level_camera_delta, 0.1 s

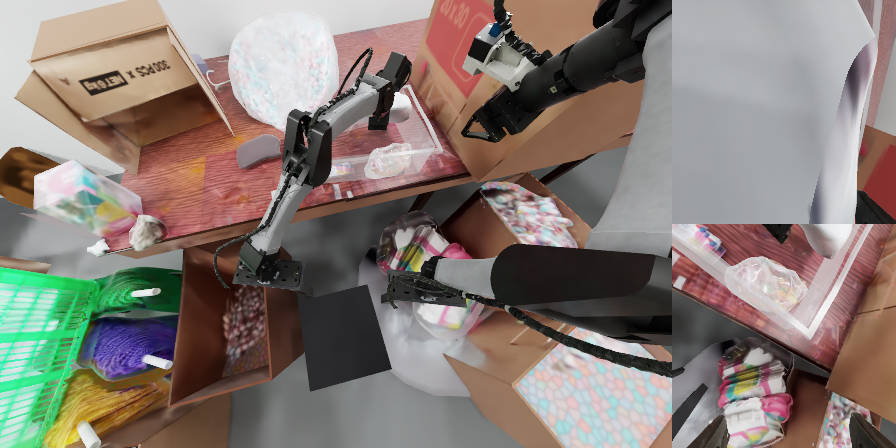R 265 255 333, -12 84 53, 73 -29 62, 72. L 127 451 651, 10 67 74, 5 -75 66, 85. Camera 585, -5 91 42, 100 5 0

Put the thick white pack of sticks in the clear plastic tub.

R500500500500500500499 L500553498493498503460
